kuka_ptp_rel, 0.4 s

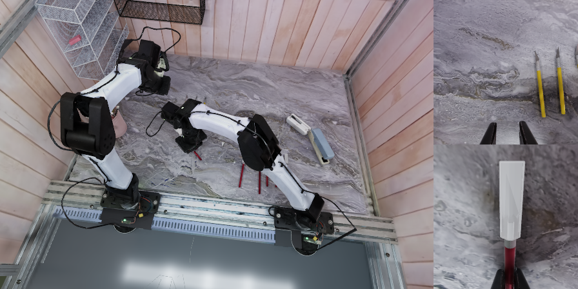R joints 63 142 124 -72 0 18, 221 119 19, -1 0 -100, 70 -71 0, 7. L joints -7 95 74 -41 -1 0, 405 260 142, 48 -4 -88, -11 -99 -1, 21. Camera -192 -1 850, 47 3 -88, 11 -99 2

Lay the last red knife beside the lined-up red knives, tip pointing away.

R: PTP_REL {A1 -0.94, A2 -6.31, A3 -2.84, A4 -3.02, A5 0.03, A6 1.32}
R: GRIP(0.0)
L: GRIP(21.4)
